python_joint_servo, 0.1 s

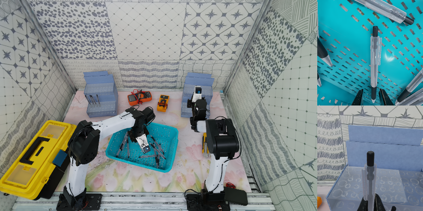R joints 4 115 58 54 6 -3, 559 -294 171, 100 -6 -6, -5 -100 5, 8. L joints -43 121 95 -64 -4 108, 306 42 52, 3 3 -100, -49 87 1, 22. Camera -115 -67 888, 63 0 -78, 0 -100 1
right.servo_j([0.063, 1.999, 1.011, 0.946, 0.105, -0.044])
right.gripper.move(0.008)
left.servo_j([-0.742, 2.108, 1.667, -1.114, -0.073, 1.892])
left.gripper.move(0.022)

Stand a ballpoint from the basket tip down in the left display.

right.servo_j([0.053, 2.036, 0.998, 0.989, 0.086, -0.060])
right.gripper.move(0.000)
left.servo_j([-0.739, 2.116, 1.603, -1.052, -0.053, 1.886])
